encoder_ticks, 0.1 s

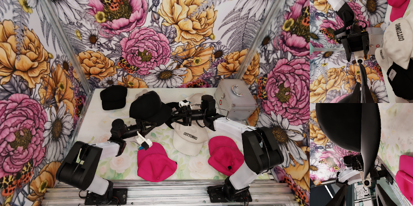R joints 16 95 55 18 -72 78, 324 -42 217, 0 99 -11, -15 -11 -98, 47. L joints -18 86 27 61 55 89, 286 62 199, 28 -96 2, 1 -2 -100, 7. Camera -133 58 866, 65 0 -76, -2 -100 -1
2232,3124,2671,2256,1223,2933,47,1842,3028,2351,2747,2678,3057,7

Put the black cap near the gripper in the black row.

2198,3059,2620,2174,1183,2868,48,1841,3025,2349,2751,2677,3060,0
